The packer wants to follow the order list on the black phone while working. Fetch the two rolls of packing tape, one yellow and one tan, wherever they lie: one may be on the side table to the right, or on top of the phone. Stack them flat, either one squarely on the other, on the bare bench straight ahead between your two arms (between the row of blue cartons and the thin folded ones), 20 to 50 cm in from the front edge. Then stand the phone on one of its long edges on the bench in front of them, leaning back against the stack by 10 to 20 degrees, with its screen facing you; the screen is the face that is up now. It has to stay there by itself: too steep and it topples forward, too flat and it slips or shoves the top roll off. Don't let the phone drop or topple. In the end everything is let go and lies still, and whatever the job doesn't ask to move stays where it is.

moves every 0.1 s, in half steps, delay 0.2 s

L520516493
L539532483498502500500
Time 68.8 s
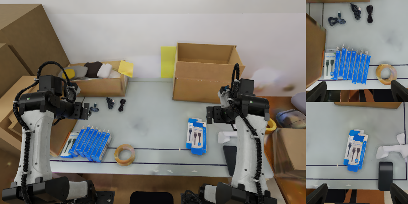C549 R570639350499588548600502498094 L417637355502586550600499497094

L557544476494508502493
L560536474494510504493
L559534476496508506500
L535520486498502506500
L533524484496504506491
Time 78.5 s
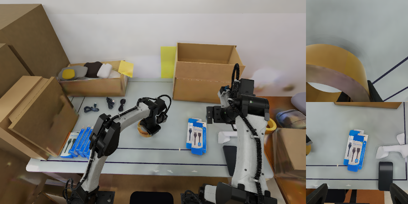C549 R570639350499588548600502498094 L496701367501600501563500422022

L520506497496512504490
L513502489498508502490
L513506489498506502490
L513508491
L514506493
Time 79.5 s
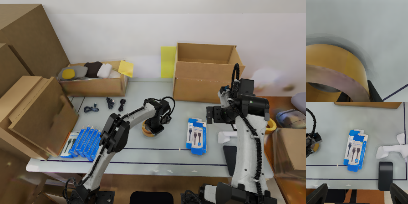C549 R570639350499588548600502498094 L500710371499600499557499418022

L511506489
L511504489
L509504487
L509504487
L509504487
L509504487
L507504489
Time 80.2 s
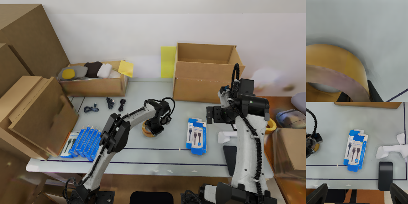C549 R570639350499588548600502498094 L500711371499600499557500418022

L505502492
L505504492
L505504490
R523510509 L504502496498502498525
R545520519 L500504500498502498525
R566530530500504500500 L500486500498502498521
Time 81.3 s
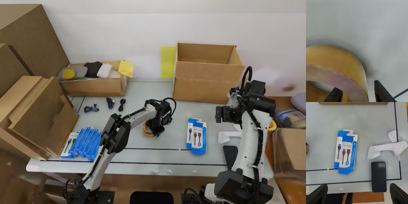C549 R583645354503589546600501490094 L501710371499600501555501417045

R571530543506508502495 L473396490500494498500
R554528535504504502500 L480398495504492494500
R555528537504504502494 L463390492507488489500
R558526536506506500494 L451380489513482485500
R573530541506510500500 L435374486515478483500
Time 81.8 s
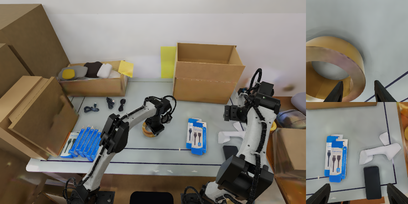C549 R594650359507588546599501484084 L500705370497600499555501417045

R558524534506508500500 L452392499515478485500
R560520536508508499493 L452408503519476481500
R565516538508510497493 L444424498519476481500
R579522543508512497500 L427426489519472481500
R565514538508510497500 L448422505521476481500
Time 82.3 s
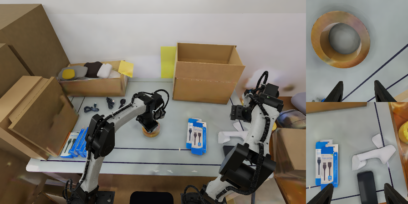C549 R605657364509589545597501478075 L490692366501600504561502421045

R569508540510512495494 L454416509525476478500
R573502541512514493494 L450422503523476478500
R589506546512518493500 L433424492521474479500
R572506535508516495500 L446430500519476481500
R574510533508516495494 L450426501523478478500
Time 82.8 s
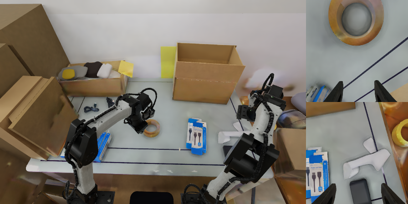C549 R617663369512588545596501471068 L477686363505599510570504429045

R578510535508518495494 L448428497523478478500
R593514540508520493500 L435428488523474476500
R576512531506518496500 L450430497521478479500
R576514529506518496494 L452430497523478478500
R580512529506520494494 L450432495521480479500
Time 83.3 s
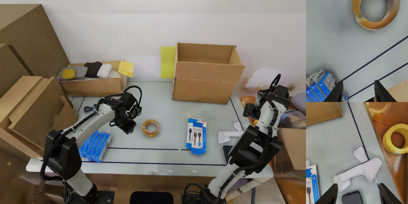C549 R629668376516588545593502464063 L464679360509598519579504439045

R597516536506522494500 L435432486521476479500
R578514527504518494500 L449436493521480481500
R578522525504518496495 L451438489519484483500
R578522525504518496495 L449442487517488483500
R592524532506520494500 L437442482517488483500
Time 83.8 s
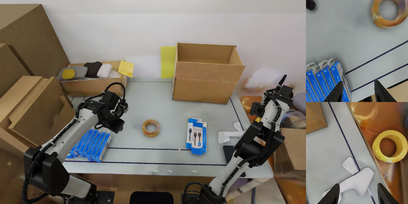C549 R641673381521587544590502456056 L453672358512595528586504450045

R574522521504518496500 L451446483515492487500
R563536516502516498500 L471462482511498489500
R555538514502512498500 L485480483507502491500
R557538518502512496500 L487488483505502492500
R555538514502512496500 L485484487508500493500
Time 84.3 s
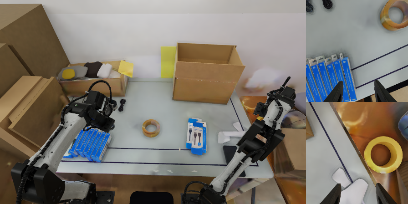C549 R652679386524587544586501449053 L443667357515593534590502456046

R549530511502510496500 L489474491512502493500
R540524505504508496500 L494468494514502493500
R534518504504508494500 L496466498513500491500
R528518502504508494500 L500466500513500491500
R522526501502506496500 L500466500514500493500
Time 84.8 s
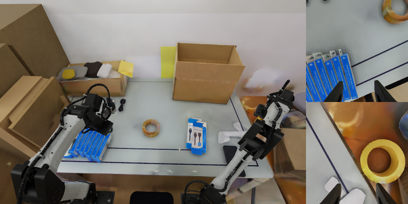C549 R657686388525587543585501447053 L441670355515594531589501455046

R518534497500506498500 L500466500514500493500
R518532497 L500466500514498493500
R518528497500506498500 L500470500512498493500
R518522497500506498500 L502480502508500495500
R516518497 L502490506
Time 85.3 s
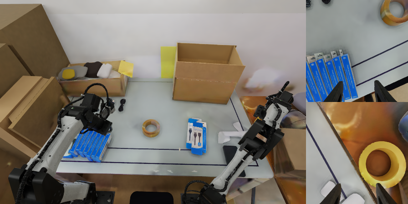C549 R658689389527586543585501447053 L441668354517593534589500455046

R516518495 L500496506
R514518495 L500496506
R514518493 L500496506
R514518493 L500496506
R512518493 L500496506
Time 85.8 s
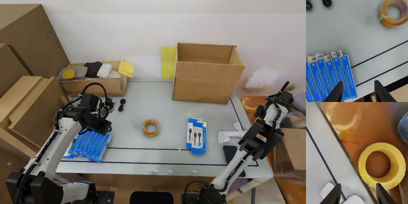C549 R659689389527586544584500446053 L441667354518592536589500455046

R510518493 L500496504
R506516496 L500496504
R502510498 L500496504
hold
hold
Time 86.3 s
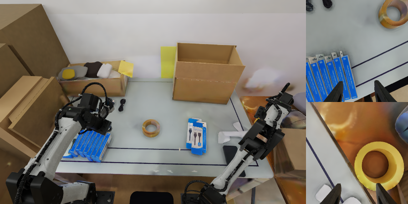C549 R661691388529586543583500444053 L441666354518591536589500455046

hold
hold
hold
hold
hold
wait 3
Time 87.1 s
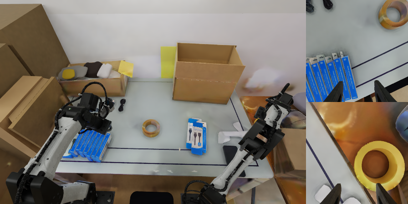C549 R661692388529586542583500444053 L441666355518591536589500455046

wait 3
R507520512
R515542521
R515540521
R520542525
R520526529
R526510534508500493500
R522504531508500493500
R518506529506500496500
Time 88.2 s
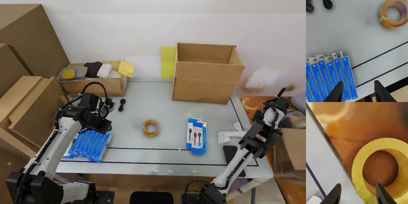C549 R662702390526588540583501444053 L441666355518591536589500455046

R514506525506500496500
R512504525506500496500
R509506521
R510504523
R509500521
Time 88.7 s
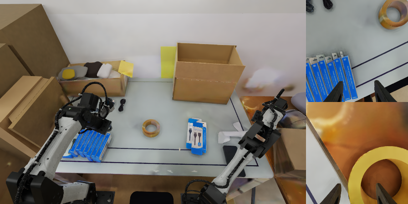C549 R665706392527587541583501444053 L441666355518591536589500455046

R509498521
R509498521
R507498520
R505496516
R503492514
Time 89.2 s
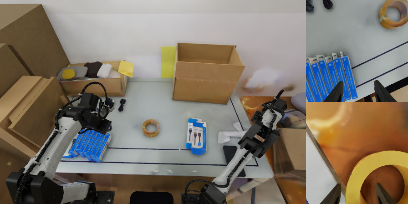C549 R666708393528587542583500444053 L441666355518591536589500455046

R503492514
R503490514
R503492512
R501496508502498498460
R496500506500498500460
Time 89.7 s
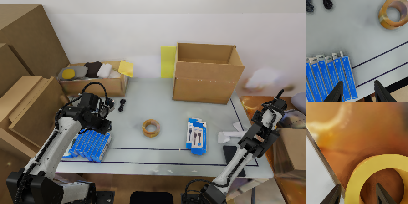C549 R667708394528586542583500444053 L441666355518591536589500455046

R496502504500498500466
R496504502498498502476
R494502500498498502476
R494502500498498502476
R494504496
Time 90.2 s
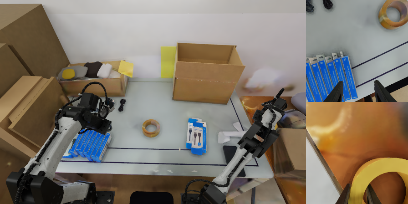C549 R668707395530585543583500443024 L441666355518591536589500455046

R494504496
R494504496
R494504496
R494504496
R494504496
R496504496
R496502496
R496502496
R498502498
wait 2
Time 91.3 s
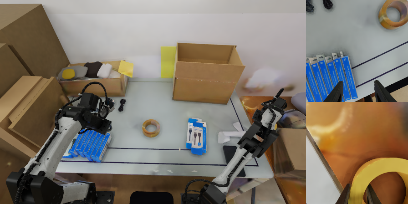C549 R667707395529586542583500444024 L441666355518591536589500455046

R491476493
R483452487
R470410478
R458366469
R432346470
R451356485509500491490
R437358492513500487490
R436392500515502485490
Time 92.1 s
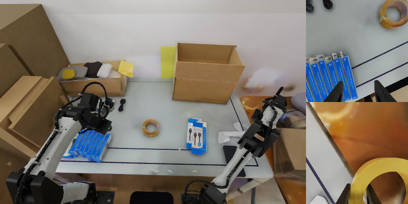C549 R659700390523590537583501445024 L441666355518591536589500455046

R424426497511504489490
R430432509515506485490
R467430518521508481490
R471428516523510478490
R469424516525510478490
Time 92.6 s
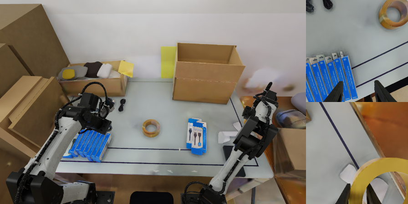C549 R639693388517592535586503449024 L441666355518591536589500455046

R455426513523510478490
R471424518523508478490
R467424522523508478490
R465430518523510480490
R450436509521510481490
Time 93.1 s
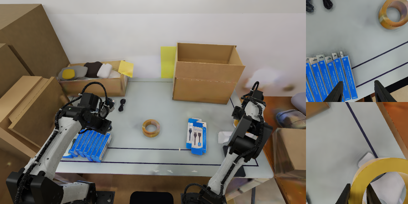C549 R625693388518592536587502450024 L441666355518591536589500455046

R467436512521510483490
R465434516523510482490
R463436516525512482490
R449442509523512482490
R465440512523510484490
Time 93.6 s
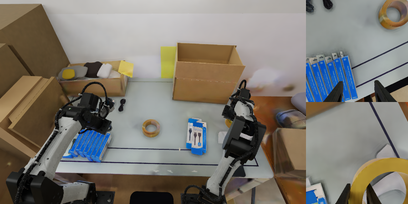C549 R611692388519591536587501451024 L441666355518591536589500455046

R463438518525510484490
R463440516525512484490
R451444511523512484490
R463444514523510486490
R461444517523510486490
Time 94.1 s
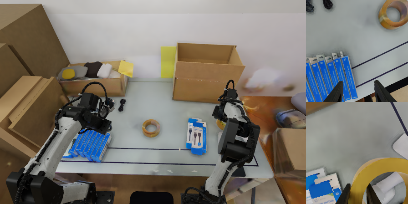C549 R597692387520591536588500452024 L441666355518591536589500455046

R459446515523512488490
R449448509523514488490
R461448511523512488490
R459448511523512490490
R459450511523514490490
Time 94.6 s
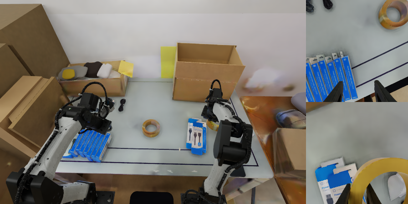C549 R582691388520591536589498454024 L441666355518591536589500455046

R448452507521514491490
R460454507521512491490
R458454505519512491490
R458456501520514493490
R448456501520514493490
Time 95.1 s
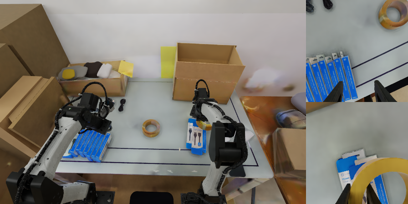C549 R567691389521590538590498455024 L441666355518591536589500455046

R460456501518512493490
R458458503518512493490
R458458505518514493490
R446458508518514493490
R459458513518512495490
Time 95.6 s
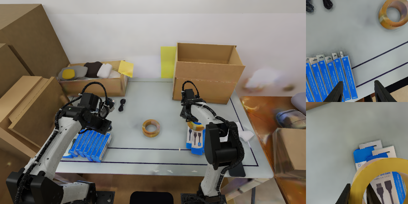C549 R553691388521590539590498456024 L441666355518591536589500455046

R457460517518514495490
R457470517516514495490
R445474516514514493490
R457476515514512493490
R455474515514512495490
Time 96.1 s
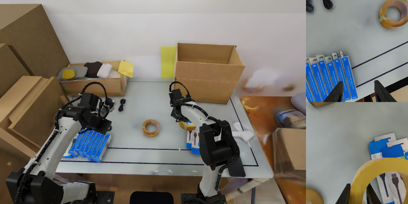C549 R540689387522589541590498456024 L441666355518591536589500455046

R455472515514514495490
R443472516514514495490
R457474515514512495490
R455476511514512495490
R455476513514512493490
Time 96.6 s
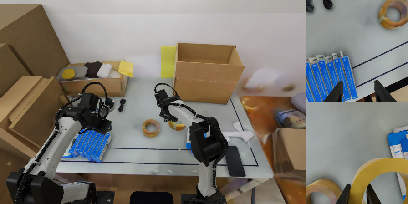C549 R524689388521589541590499457024 L441666355518591536589500455046

R443474516514512493490
R457476515514510493490
R456476509512510495490
R456476509512512493490
R445476514512512493490
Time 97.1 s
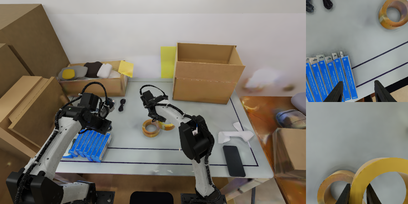C549 R509689388520588542591499458024 L441666355518591536589500455046

R459478513512512493490
R460484507512510493490
R470486506510512493490
R471484512512512493490
R475486514512512493490
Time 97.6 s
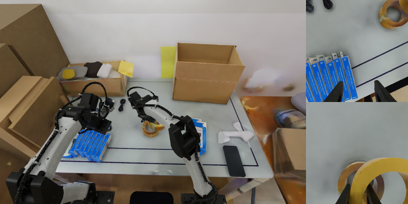C549 R495690388520588542591499458024 L441666355518591536589500455046

R481486509512510493490
R499482508511510491490
R509488509511510491490
R515490513512510493490
R513494517512508493490
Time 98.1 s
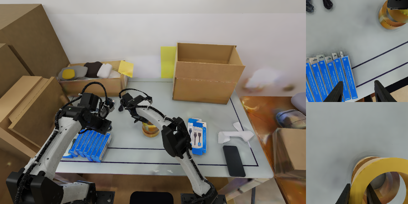C549 R487691387521588542590499457024 L441666355518591536589500455046

R509498517512508493490
R507500518514508495490
R505500518514508495490
R503494518516506497490
R507494518514506495490
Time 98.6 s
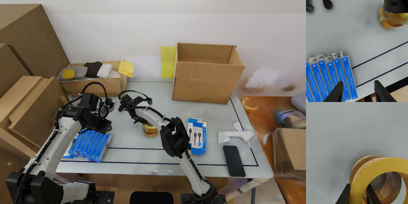C549 R487694387523588541590497456024 L441666355518591536589500455046

R509494517514506495490
R511494519514508495490
R511492519514508495490
R511492519514506495490
R511490519514506495490
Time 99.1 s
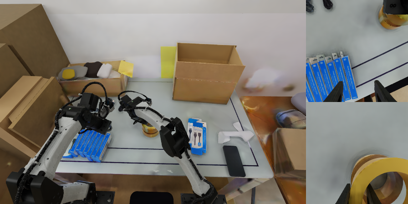C549 R486694387523588541590497456024 L441666355518591536589500455046

R509490517512506495490
R509492511510504497490
R507496508506502498490
R504498504
R502494502
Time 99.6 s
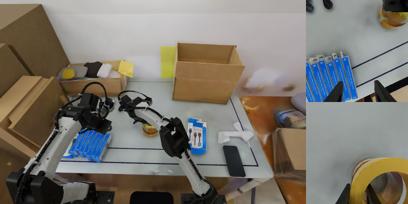C549 R487694389526586545588498453024 L441666355518591536589500455046

R500494500
R500496500
R500496500
R500496500
R500496500
R500496498
R500496498
R500496498
hold
R500496500
R500496498
R500496498
R500496498
hold
R500496500
R500496500
R496506498
R494512496
R492518499
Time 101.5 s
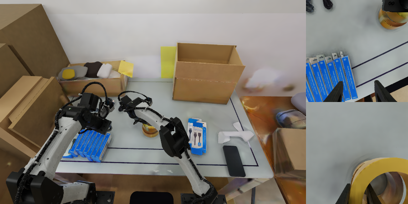C549 R488694389527585545588497453024 L441666355518591536589500455046

R492512501
R490510501
R490514501
R490514501
R490514501
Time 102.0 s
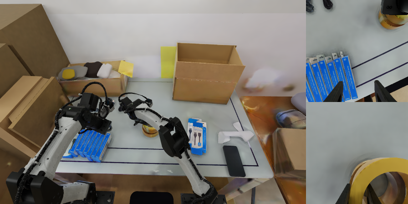C549 R488697388527585545588496453024 L441666355518591536589500455046

R490512501
R490510501
R490506501
R490504499
R492504499
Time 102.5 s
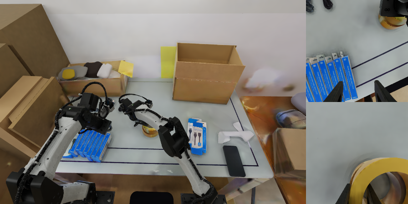C549 R488699389527585545588497453024 L441666355518591536589500455046

R492504499
R492504499
R492504499
R492504499
R496504498
R500506500
R504506500
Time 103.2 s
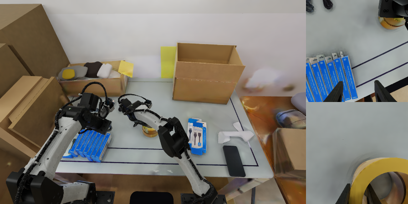C549 R487699388526585546589498454024 L441666355518591536589500455046

R504506500
R502504500
R504506500
R502504500
R502504500
R502504500
R502504498
R500504498
R500504498
R500504498
R502504500
R502504498
R500504498
R500504498
R500504498498500500522
R502504500498502500522
R500504500498500500520
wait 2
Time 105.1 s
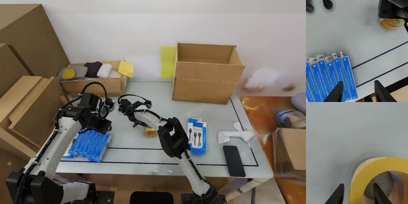C549 R487699388526585546588498453044 L441666355518591536589500455046

hold
hold
R498474502
R500448502
R527422490
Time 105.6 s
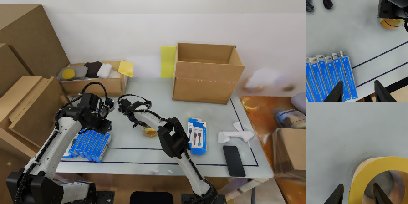C549 R486699388525585545588498453045 L441666355518591536589500455046

R560412474
R590430460492496497500
R604432459494494500500
R602442465496492502500
R590458470496490506507
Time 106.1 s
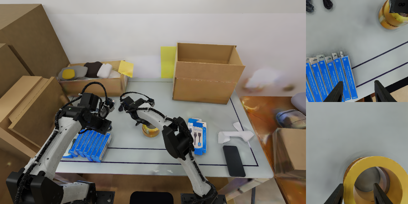C549 R493692384526587543588496453045 L441666355518591536589500455046

R579470475495486508507
R575476475495484508500
R577476475495482510506
R575474475495482510506
R575474475495482510500
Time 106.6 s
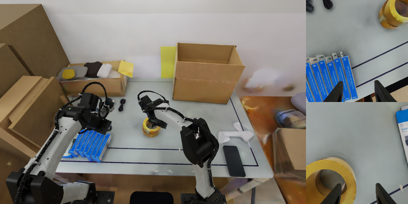C549 R513689376525590536589493456053 L441666355518591536589500455046

R573476475495480510505
R574480471495480510505
R574482469493478511500
R574482469493478509506
R574484469493478509506
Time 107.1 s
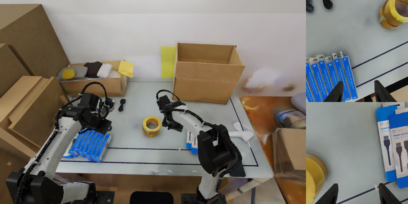C549 R530688370519594529592493461062 L441666355518591536589500455046

R574486467493478509500
R574486465493478509506
R574486463493476509505
R573488459491476509500
R575490455488476507506
